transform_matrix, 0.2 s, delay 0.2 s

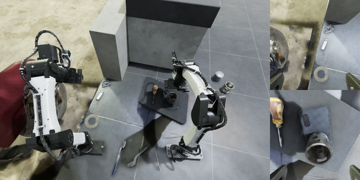R 328 -226 144, 4 1 -100, 1 -100 -1, 94. L 272 327 327, 50 1 -86, 0 -100 0, 94. Camera -144 -11 906, 52 3 -85, 5 -100 -1
right matrix: 0.999 0.010 0.043 0.328 0.010 -1.000 0.012 -0.226 0.043 -0.011 -0.999 0.144; gripper: 0.094
left matrix: 0.863 0.005 0.504 0.272 0.002 -1.000 0.007 0.327 0.504 -0.005 -0.863 0.327; gripper: 0.094

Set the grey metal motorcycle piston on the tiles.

right matrix: 1.000 0.000 0.000 0.320 0.000 -1.000 0.000 -0.227 0.000 0.000 -1.000 0.137
